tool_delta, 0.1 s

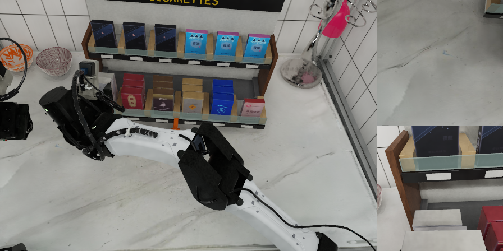R -202 580 548, 4 20 98, 100 4 -5, 49. L -342 523 373, -2 87 49, 100 0 4, 71. Camera 742, 4 80 59, 100 -5 0

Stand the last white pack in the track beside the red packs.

R484498504500499498489 L500500500500500500501
